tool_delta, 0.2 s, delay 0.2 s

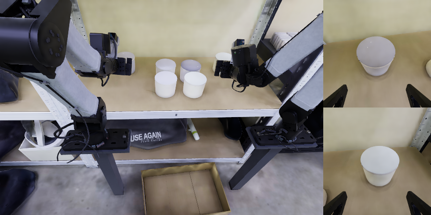R 308 410 654, 6 38 92, 100 0 -6, 93. L -169 403 635, 10 50 86, 99 0 -12, 94. Camera 970, 2 72 69, 100 -3 0

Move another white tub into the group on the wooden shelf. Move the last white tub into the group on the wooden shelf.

R500507501495500502501 L500500500500500500501
